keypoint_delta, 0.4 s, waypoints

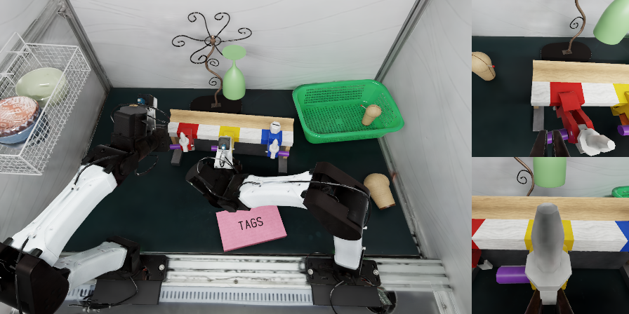R -28 707 462, 7 34 94, 100 0 -7, 12. L -213 619 492, 16 57 81, 99 -11 -12, 7. Camera 861, 0 84 54, 100 0 0

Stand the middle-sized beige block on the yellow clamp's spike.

R505510515533504497509503495 L500500500504499499496500501
